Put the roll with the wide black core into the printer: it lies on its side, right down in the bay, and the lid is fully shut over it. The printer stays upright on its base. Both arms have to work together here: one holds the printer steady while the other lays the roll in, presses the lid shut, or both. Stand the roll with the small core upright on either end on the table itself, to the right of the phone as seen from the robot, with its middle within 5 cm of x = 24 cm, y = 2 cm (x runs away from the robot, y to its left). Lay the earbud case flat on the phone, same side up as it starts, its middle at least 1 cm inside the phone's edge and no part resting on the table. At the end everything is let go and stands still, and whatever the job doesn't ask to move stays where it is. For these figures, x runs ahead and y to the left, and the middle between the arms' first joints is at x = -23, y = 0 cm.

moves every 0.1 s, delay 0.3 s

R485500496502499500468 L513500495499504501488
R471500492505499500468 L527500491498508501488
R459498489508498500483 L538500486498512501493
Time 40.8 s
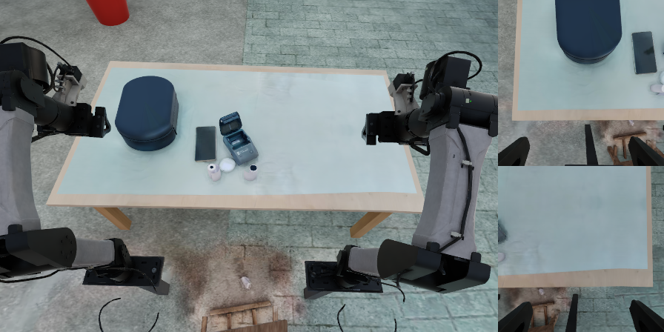C560 R584633347502587549600500496092 L407636353501589545600500496092

R471491491509501500500 L529500484498508501500
R474489493511504500500 L526502481497507501500
R473492495510505500500 L527503481497507502500
R463495493511503500500 L533506481496510502500
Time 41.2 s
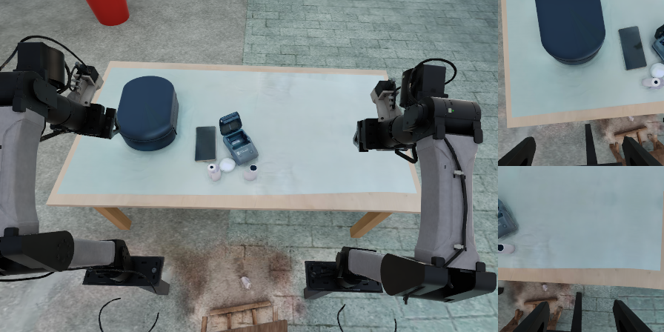C560 R572635343497586550600501504061 L417636353506589544599501483081

R476492496510505500500 L523505483496507501500
R478494498511507501500 L521511487496506502500
R476497499512507501500 L522517491496508502500
R469501498512505501500 L528520494496511502500
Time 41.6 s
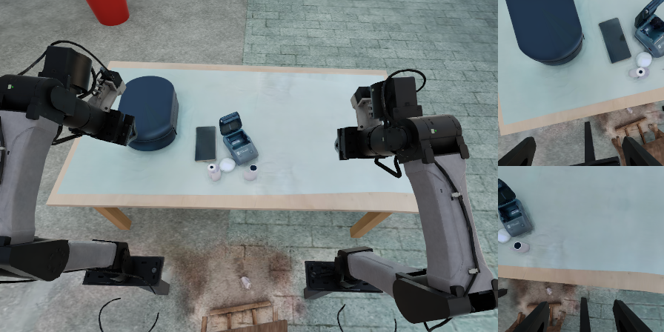C560 R560635339495583555600501508061 L428638350510590542596502471081

R471504501514506502500 L528522503499511502500
R476506505515507503500 L527524511500511502500
R477509508516507503500 L528529515500512502500
R478512512516507504500 L528530518500513501500
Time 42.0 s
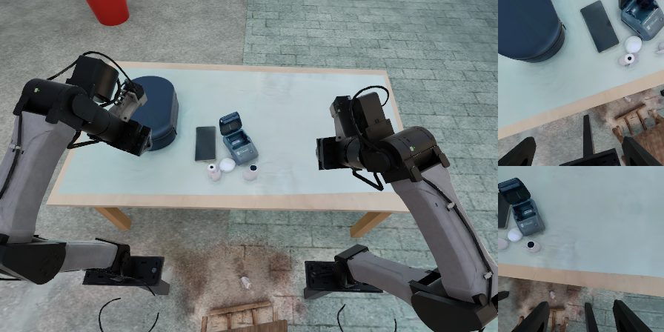C560 R549638337494580559599499510061 L435644347513593535592502461081

R478515515517506505500 L530530519501514501500
R479518516517506505500 L531529519501515501500
R479518517517504506500 L532529518501516501500
R478517519518504506500 L531529518501516501500
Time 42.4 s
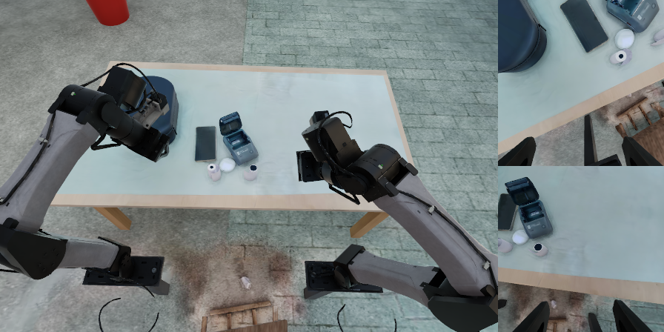C560 R540650337495575565599497510061 L444656351514594530586503449081

R478517520518503507500 L531529516500516500500
R483506517516503507500 L525521512500513499500
R482506517515503507500 L526521511500514499500
R479510518515502506500 L529523510499515499500
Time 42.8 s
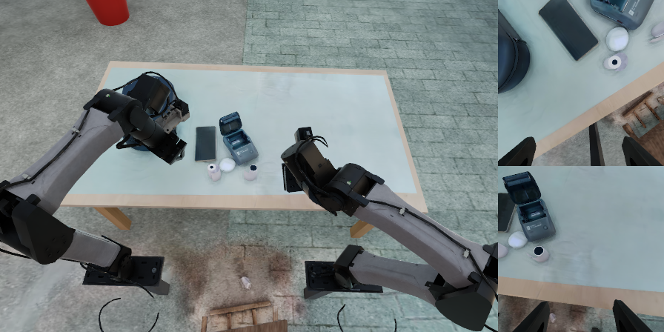C560 R535662339495570571599496511061 L451664356515595527579504439081

R476521517515501505500 L533529510498517499500
R482515515512502504500 L528525507497514499500
R481511516513502505500 L527524507498514498500
R478510518515501506500 L529524507498515498500
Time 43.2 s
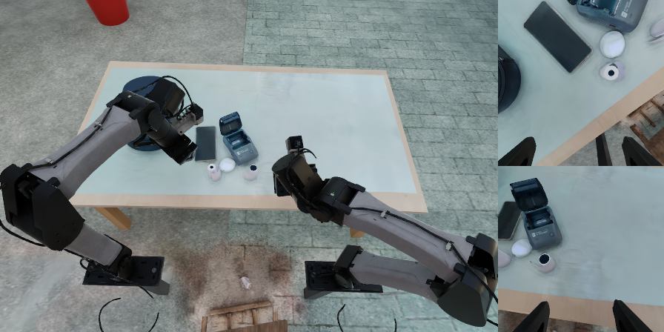C560 R530671341493564576599497512061 L458672360516596524572506430081

R476521516515500505500 L534529509497517498500
R481514513513500504500 L528523506497514498500
R479509515514501505500 L529520508498514497500
R476508517515501506500 L532516511499515496500
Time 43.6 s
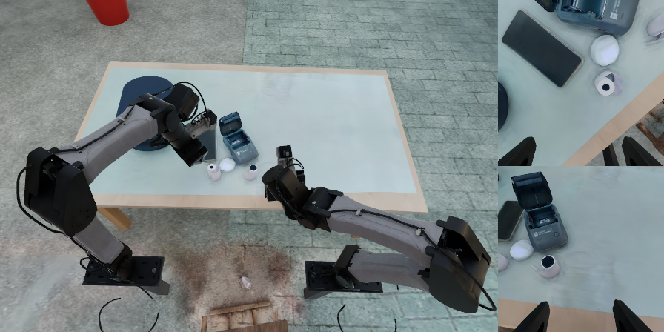C560 R525681344491559580599497513061 L464681363517597520563505423081

R475517516515500505500 L536519513499516496500
R481512512513500504500 L532517510499514497500
R482503512513500506500 L528515507498513497500
R482497513514501507500 L526509506499512497500
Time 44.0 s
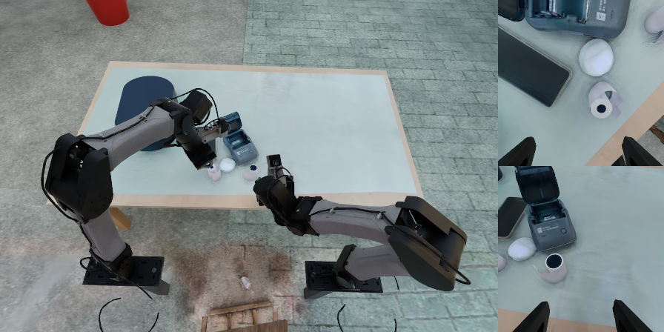C560 R519692346490554584599496514061 L471689366517597515554503416081

R484501511512501505500 L525508506499511496500
R488503508510501504500 L522509503498510497500
R490498507509501504500 L519508502498509497500
R492496506508501504500 L518506502498508497500
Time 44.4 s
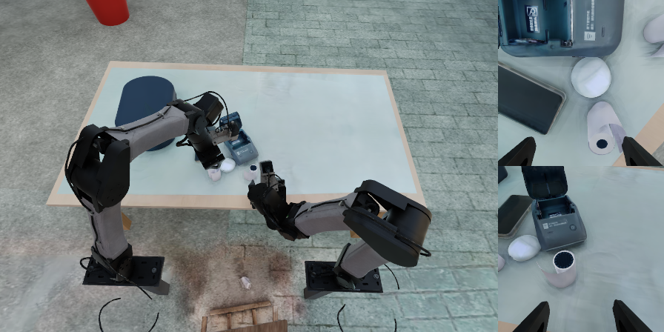C560 R515698349488548587599497516061 L476695369518598512546503411081

R493497505507501503500 L517505501498507497500
R494499504507501502500 L517504500498507497500
R494501503506501501500 L516504500498507497500
R495501503506501501500 L516505499497507497500
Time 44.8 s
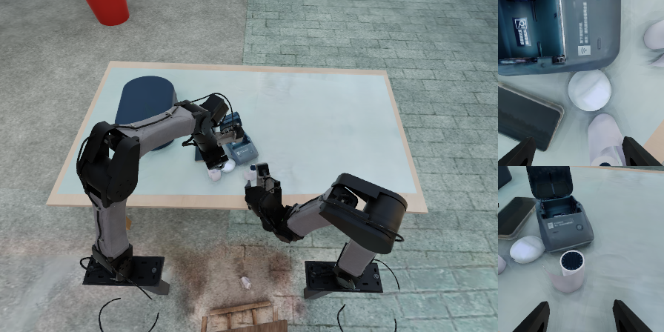C560 R512700350486544589599500516061 L479698370518598511542502409081

R496498503505501501500 L514503499498506496500
R498495502505502501500 L513502498498505496500
R498493502504502501500 L511500497498504497500
R499494501504502500500 L510500496497504497500
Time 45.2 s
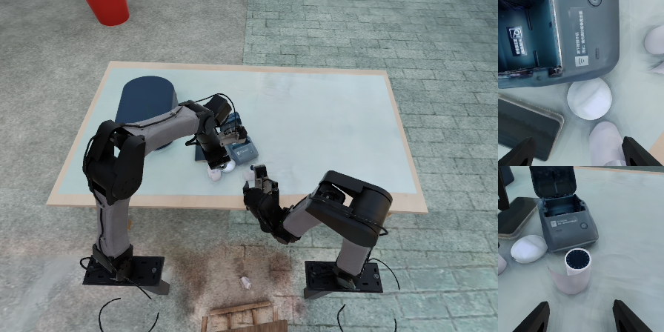C560 R511702351485542590599499517061 L480700371518598510539502408081

R499495501503502500500 L510500496497504497500
R499496501503501500500 L510500496497504497500
R499496501 L508500495497503498500
R499497501 L504500495498502499500
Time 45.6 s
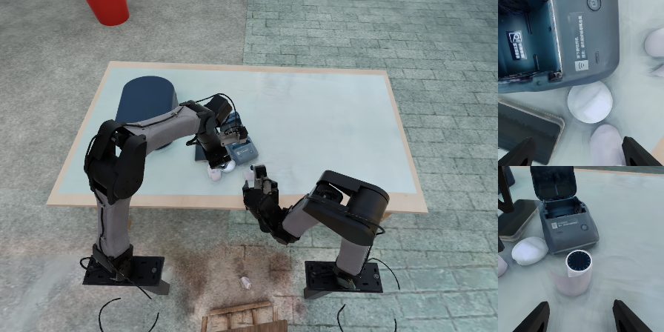C560 R511702351485541590599500516061 L481700371519598510538502408081

R499498501 L501500496
L499500498
L498500499
L498500499
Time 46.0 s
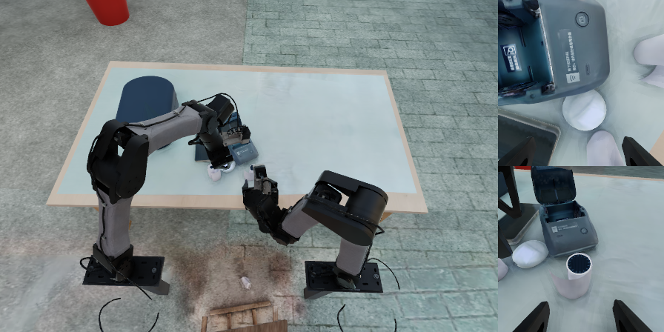C560 R511701351486539591599499515061 L484700371522597508536500407081

L498500499
L498500499
L498500499
L498500499
L498500499
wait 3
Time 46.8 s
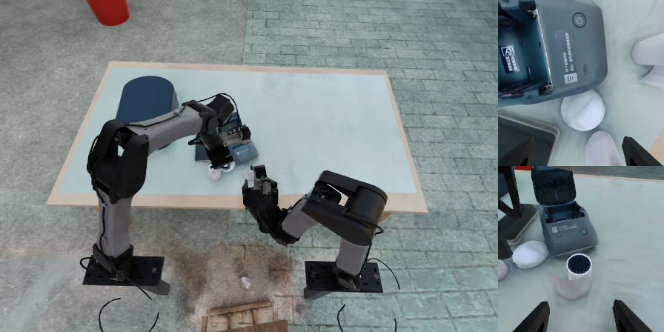C560 R511701351486538591599499515061 L484700371522597508535500406081

hold
R498503508 L501507500
R496506515 L503515500
R496505514 L503514500
R496504516 L503520499
R496502516 L505522500
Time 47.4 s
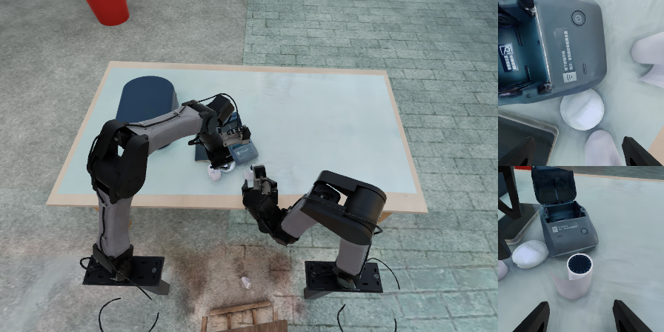C560 R510702352486539591599498516061 L484700370522597508535499406081

R496503517 L506523501
R497501513 L505518502
R497500510 L505516503
R497500509 L505514503
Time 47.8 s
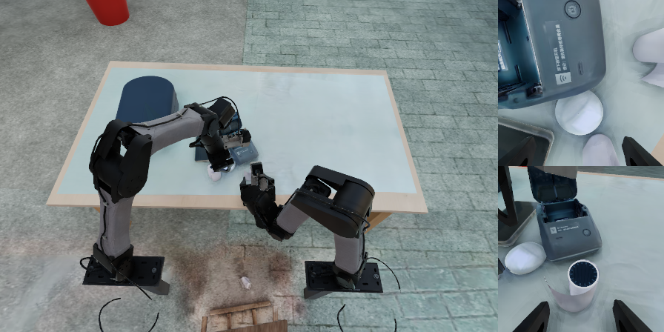C560 R509704356487539591599498515061 L484704369521598506535498406080

R497501509 L505516503
R498501509 L504517502
R499500507 L504517502
R499499505 L504517502
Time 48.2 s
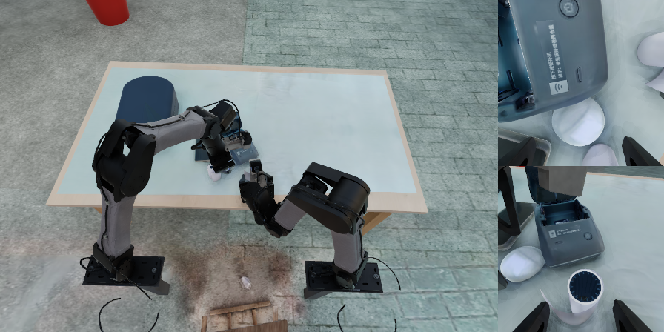C560 R508705358487539591599498515061 L485706370521598506534499406080

R500499504 L504514502
R500499503 L503512502
R500499503 L502510502
R500499503 L502509501
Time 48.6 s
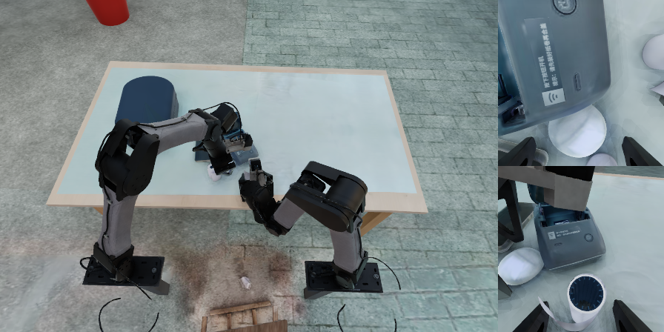C560 R508705359486539591599498516061 L485709370521598506534499406080

L501509501
L501509501
L501507501
L501504501
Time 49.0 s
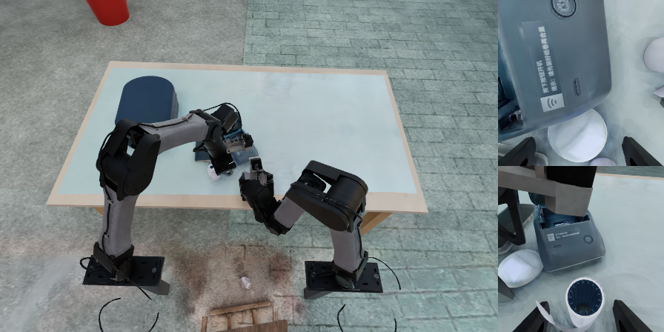C560 R508705360486539591599499516061 L486709370521597507534499406080

L500502502
L500500502
hold
R500500500500501500495 L499500500500500501495
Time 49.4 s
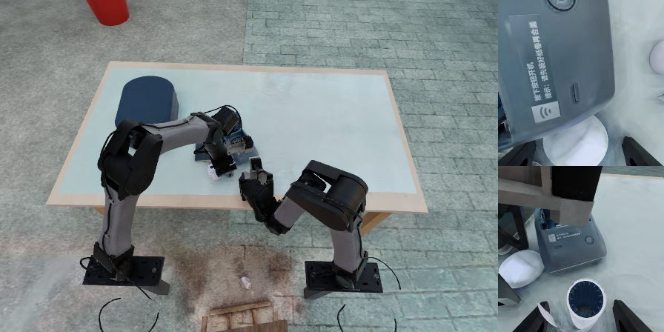C560 R508705360485539591599499516061 L486711370522597507535499406080

R500500500500501500495 L498500500500500501495
R501500500500501500490 L498500500500500501490
R501501499500501500490 L499500500500500501490
R502501499500501500490 L499500500500500500490
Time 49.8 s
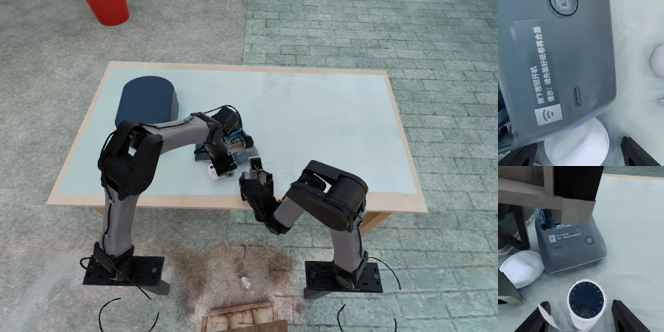C560 R508704360485538591599500516056 L486711370522597507535499407076

R502501499500501500490 L499500499500500500490
R502501499500501500490 L499500499500500500490
R502501499500500500490 L499500499500500500490
R502501499500500500490 L500500499499500500490
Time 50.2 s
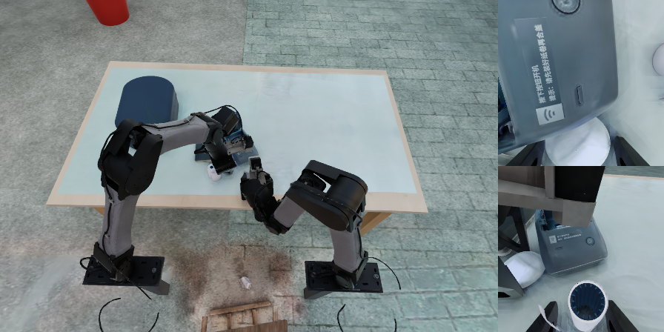C560 R508705360485539591599500516039 L486711370521597508536500407059

R502501499500500500490 L500500499499500500490
R501501499500500500490 L500500499499500500495
R501501499500500499490 L500500499500500500495
R502501499500500499490 L500500500500500500495
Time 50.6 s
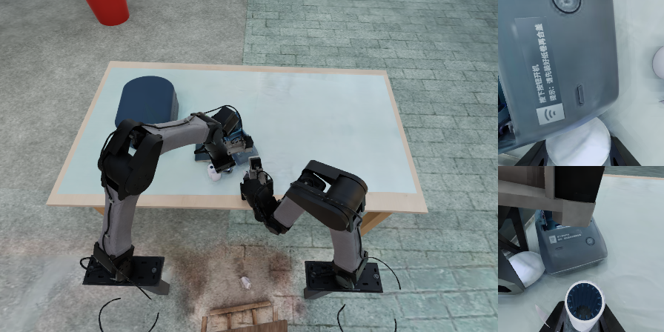C560 R508704360485538591599500516026 L486711370521597508536500407055

R502501499500500499495 L500500500500500500505
R501501499500500500495
R502501499500500500495
R502501499500500499505
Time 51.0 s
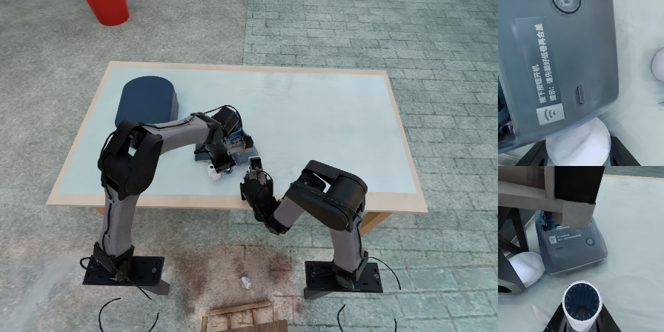C560 R507704360485538591599500516025 L486711370521597508536500407055

hold
hold
hold
R500488500499501500500 L497486499
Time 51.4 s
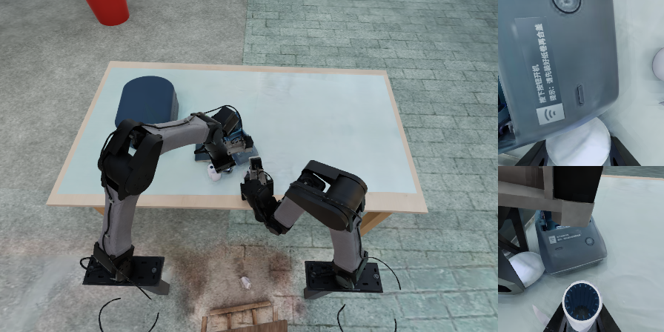C560 R508704360485538591599500516025 L486711370521597508536500407055

R500475500 L495472497
R499469503493503504500 L492466500500495500500
R497466507489506508500 L488461502500490500500
R495473510484508511500 L487461510502482498500
R495483509479509512500 L487463517504477498500
R496490505476509513500 L485467522505473498500
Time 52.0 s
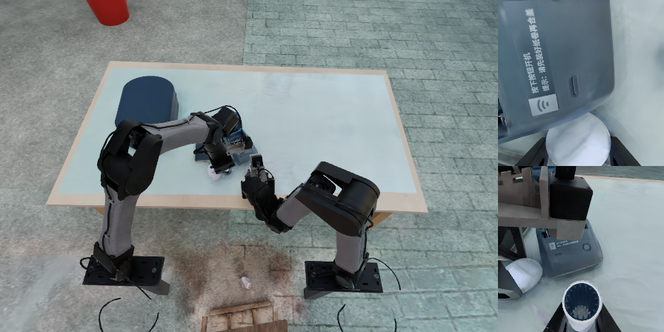C560 R508696362487540591599505512025 L484710368518598505539497408055

R497492503475509513500 L483471524505470498500
R497490503475509515500 L482471524505469498500
R497489503475509515500 L483471525506469498500
R496489503475509516500 L483470525507469498500
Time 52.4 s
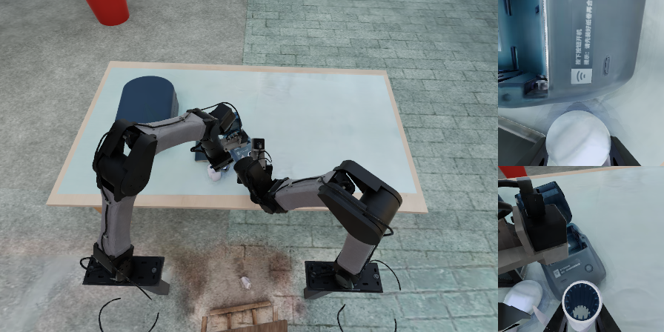C560 R506692366490553585599516501025 L481708370516598508557497418055

R495491503475509516500 L483470526507469498500
R494497503474509516500 L483469527507468498500
R494505503473509515500 L483469528508468498500
R494511502472509514500 L483470528507468498500
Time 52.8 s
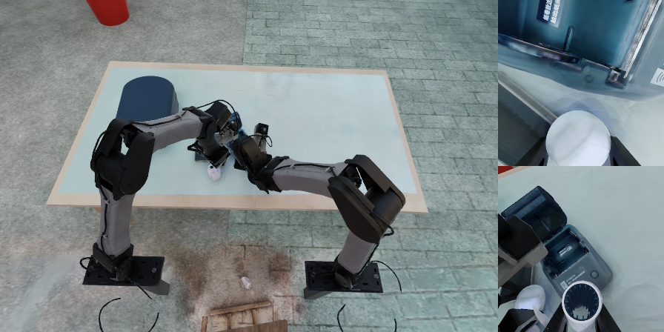C560 R504686372489567573593532485025 L476708374511599512579498439055

R493510501471509514500 L481473525506468499500
R492507502472509515500 L481475525506469499500
R492504502473509515500 L480479523505469500500
R493504501473509515500 L481486520504474500500
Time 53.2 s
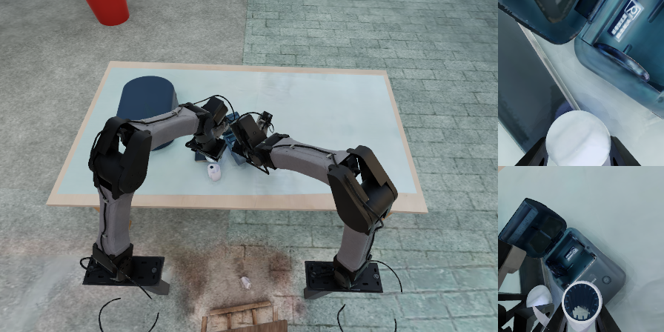C560 R502687377486578561587539470025 L473705378508598517592499461055

R493504500472509515500 L483491518504477501500
R492503499472509515500 L486499514503484501500
R492502499472510516500 L489504512502489502500
R492502497471510516500 L491505511503493501500
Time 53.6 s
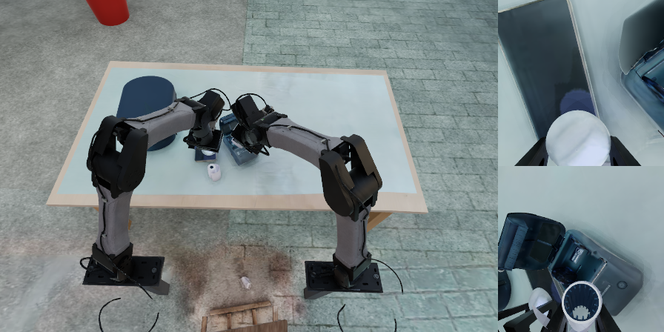C560 R500688383479586547577544453025 L469703382504598521599499484055

R492502496472509515500 L492505511503495501500
R494501490476506511500 L492502511503496501500
R495502487477506511500 L492503511504497501500
R495502485478506511500 L492503511504497501500
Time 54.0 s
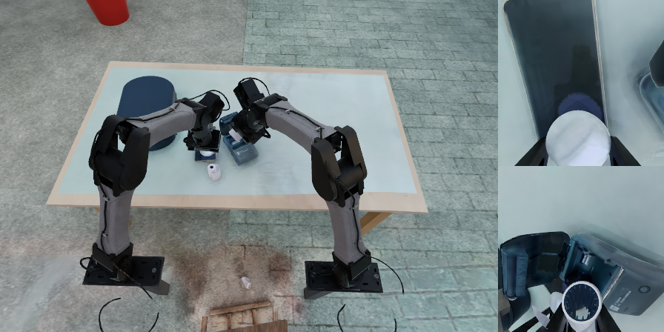C560 R497689390470590532563544436025 L468705382502598519600500491055

R495502488479506511500 L492503511504497501500
R496504489479506510500 L493502511504497501500
R497504488480506510500 L493502511504497501500
R496505486480506511500 L492503511503497501500
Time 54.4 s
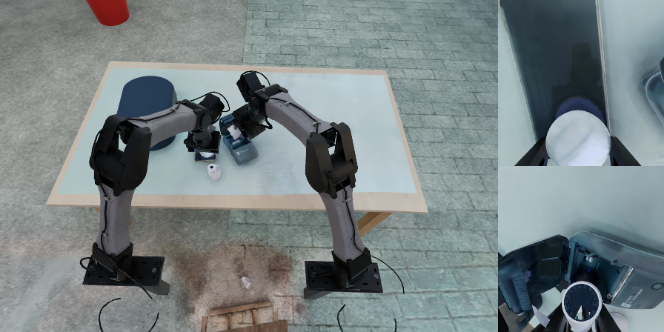C560 R496690391464590523556541428025 L468707382502598519600500491055

R497503484482505509500 L492502511503497501500
R497499486485503507500 L493501511503497501500
R497495487489501505500 L493499511504497501500
R497494487491500504500 L493498511504498501500
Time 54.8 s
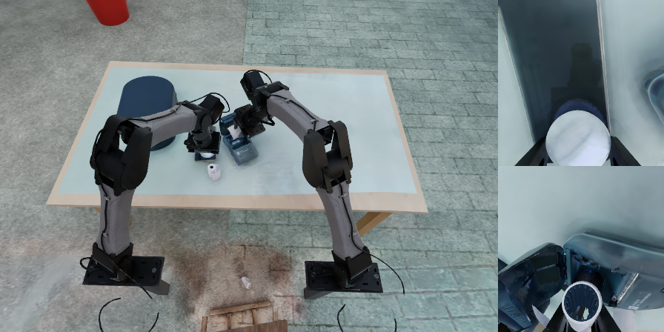C560 R496693392458590514549535420025 L468708382502598519600500492055

R499495487491500503500 L493498511504498501500
R499495487492500503500 L493498510504498501500
R500496489493500502500 L494498508503498501500
R501500490494500501500 L496498506
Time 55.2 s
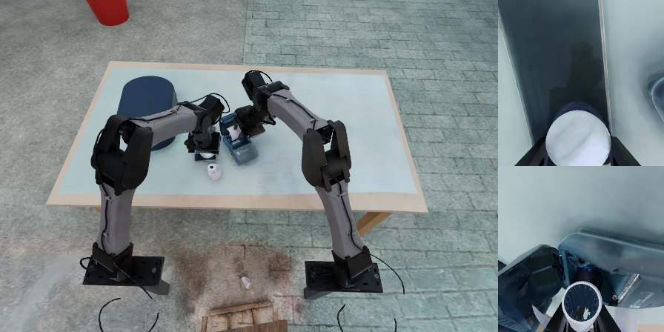C560 R495693391456589512547534419025 L468708383502598520600500492055

R501500493496500500500 L498498503
R501500496
hold
hold
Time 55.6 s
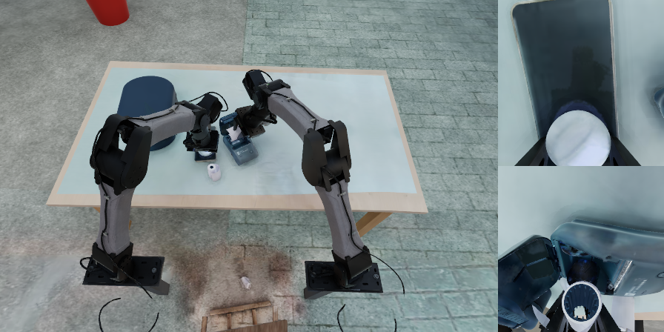C560 R495692389454588507546530417025 L466708385500598522600501494055

hold
hold
hold
hold
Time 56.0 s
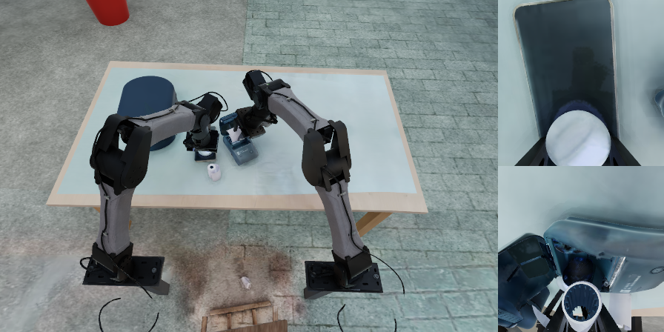C560 R495692388454589505546529416025 L466708385500597522600501494055

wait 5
R500503503
R500506504
R500509505
R500508505
R500508505
R499507506
R498508507
R498508507
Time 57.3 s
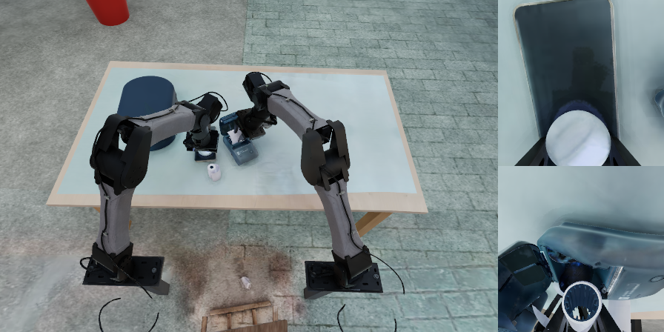C560 R496694388455589504546527416025 L466708385500597522600501494055

R497508508
R497508508
R497509508
R497508508
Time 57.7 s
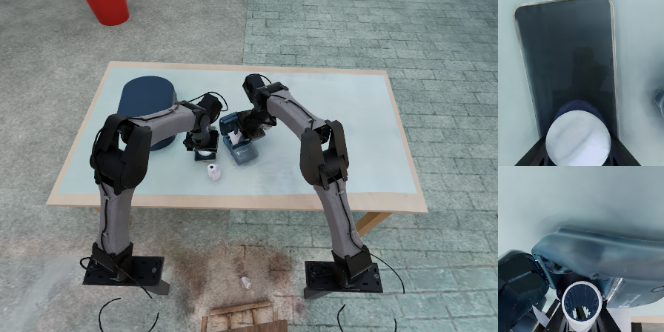C560 R495697389455589504546527415025 L466708385500597522600501494055

R497508508503499501500
R497508508503499501500
R497509508503499501500
R496508508503499501500
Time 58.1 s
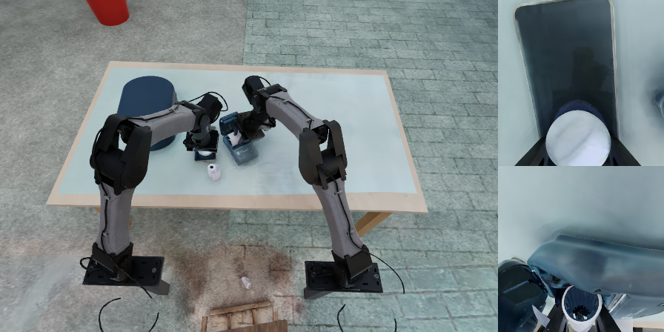C560 R495699389455589503546526415025 L466708385500597522600501494055

R496507508503499501500
R496507509503499501500
R496507509504499502500
R496506509504499502500
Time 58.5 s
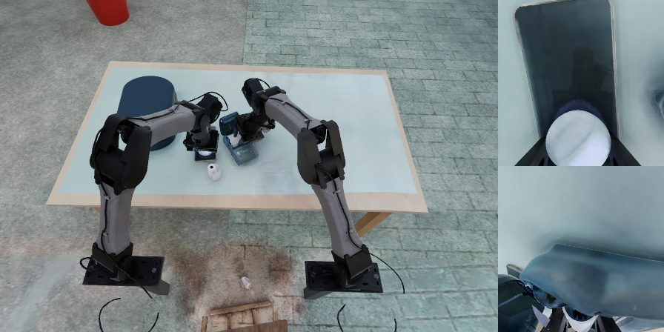C560 R495702390456590502546525415025 L466708385500597522600501494055

R496503507504499502500
R497504505503499501500
R498504503
R498504503
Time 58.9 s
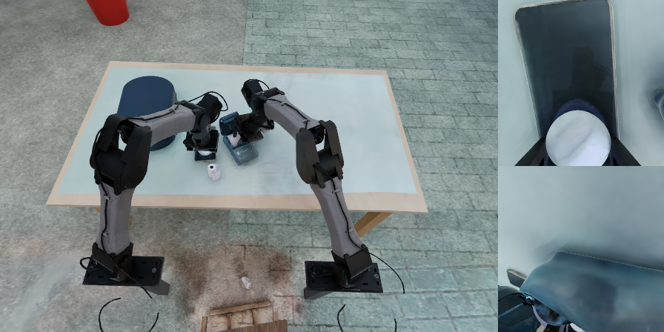C560 R494703391455589504546527416025 L466708385500597523600501494055

R498504503
R499504502
R499504502
R499503500
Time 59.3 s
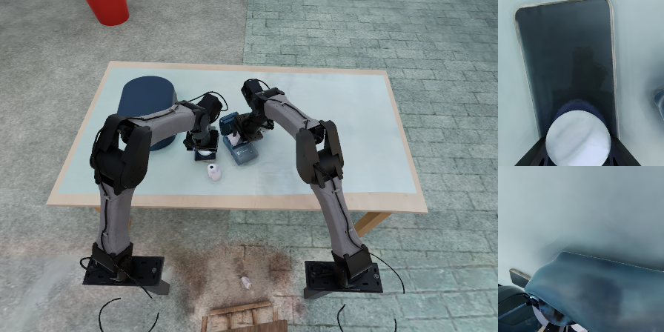C560 R494703392455589505546528416025 L466708385500597523600501494055

R500504499
R501504498
R501504498
R501504498499499499514 L500500500500500500522
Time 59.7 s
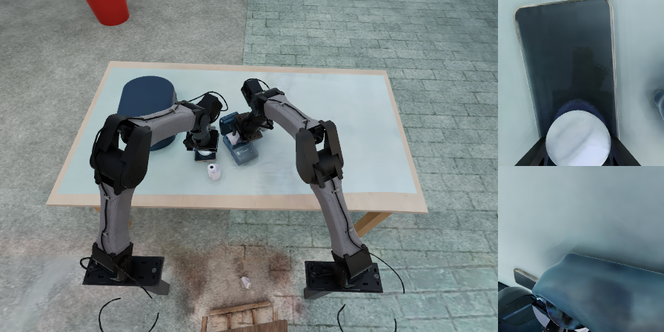C560 R494703393454588506546530416025 L466708385500597523600501494055

R502503498499500499507 L500500500500500500522
R502504498 L500500500500500500514
R502503498
R502502499
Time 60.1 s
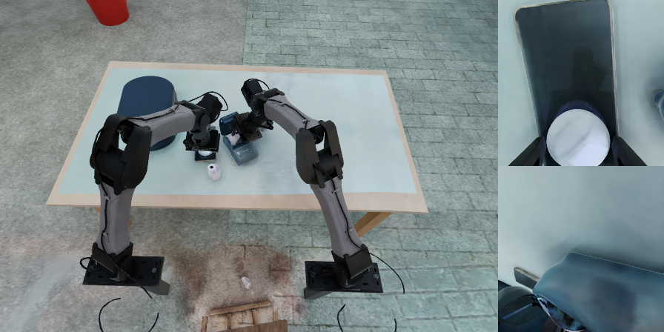C560 R493704393453588506547530417035 L466708385500597523600501494075

R502502499
R501502499
R503494497 L500494500
R504487495 L500487499
R505480493499500499500 L500481500
R505472492 L499477497
R507467490500498498500 L498475496
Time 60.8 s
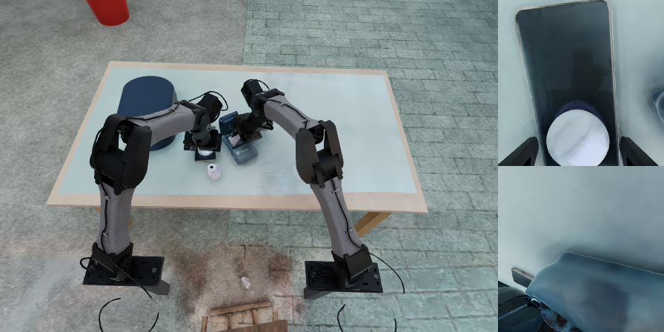C560 R493704392453588505547530417032 L467706386501597524600501494076

R507462489502496497500 L497473496499500499500
R507459490509491495500 L495474505499501493500
R507459490513486493500 L493476512500503487500
R506459489517483492500 L493479521500504481500
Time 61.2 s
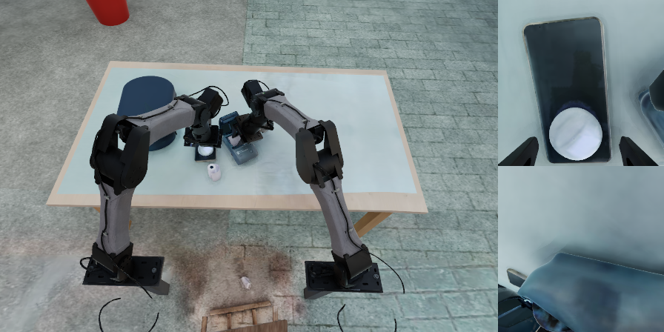C560 R495704391455589503549528417032 L467702387501597523600500494076

R504461490520481492500 L496480524501507477500
R500464490521479492500 L504480527502509473500
R498465492522478492500 L511482528503511472500
R499466494523478492500 L520487527503511471495
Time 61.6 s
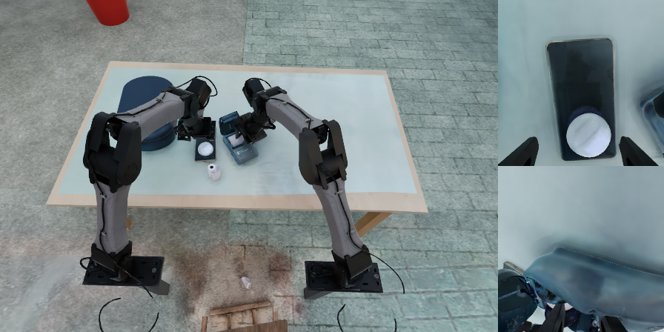C560 R498701389462592507560531426032 L461698393512597522599489497076

R500467494523478492500 L526494524502512471495
R501467494523478492500 L533503519501512471490
R501468495523478491500 L537505515501512471490
R500470495523478491500 L542502514502511470490
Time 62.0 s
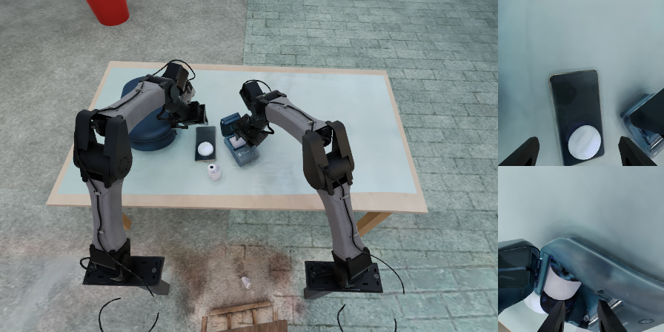C560 R499699386467593516576536446032 L461692402536590525593464493071

R501471495523479491500 L546498515503510469490
R502474495523479491500 L547496516504509469490
R501476496523480492500 L545495516503508469490
R496474501520484495500 L536495512503507476490
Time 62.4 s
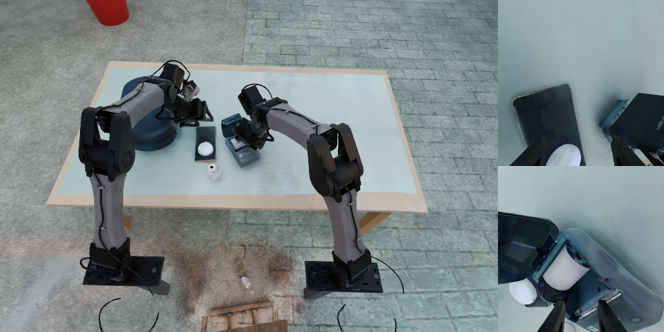C560 R501698383472593526590535472032 L471694406561576520579440487055

R495475502520484496500 L526495507502506483490
R495475502522483495500 L519494503502505489490
R496477500524480495540 L515495502503504492490
R497478499525479493540 L513499500502504494490
